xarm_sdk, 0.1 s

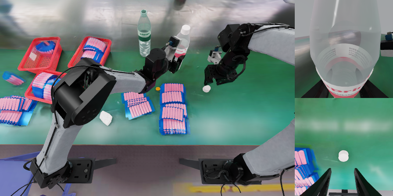R 349 -291 67, -2 0 -100, 2 -100 0, 54. L 486 -144 107, 73 -67 -12, -68 -74 0, 56. Camera 58 -6 553, 41 1 -91, 0 -100 -1
right.set_servo_cartesian([349.4, -291.4, 67.4, 179.8, 1.3, 1.4])
right.set_gripper_position(485)
left.set_servo_cartesian([486.4, -144.4, 106.7, 179.7, -83.1, -42.3])
left.set_gripper_position(506)

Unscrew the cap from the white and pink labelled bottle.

right.set_servo_cartesian([349.2, -288.0, 126.5, 182.2, -3.9, -8.4])
left.set_servo_cartesian([476.3, -141.2, 141.7, 199.1, -83.1, -62.2])
left.set_gripper_position(143)
